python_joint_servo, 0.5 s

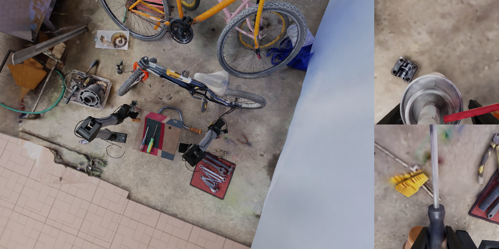R joints -35 80 44 -52 13 39, 156 -479 162, -10 -19 -98, -96 -26 14, 23. L joints -26 90 19 13 -1 -3, 256 213 83, 47 -21 -86, -41 -91 0, 78. Camera 99 -269 1445, 8 1 -100, 17 -99 1
right.servo_j([-0.616, 1.388, 0.761, -0.899, 0.224, 0.678])
right.gripper.move(0.023)
left.servo_j([-0.458, 1.569, 0.335, 0.221, -0.014, -0.044])
left.gripper.move(0.078)

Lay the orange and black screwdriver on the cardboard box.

right.servo_j([0.141, 0.983, 1.032, -1.497, 0.238, 1.100])
right.gripper.move(0.000)
left.servo_j([-0.444, 1.668, 0.355, 0.344, -0.013, -0.043])
left.gripper.move(0.079)
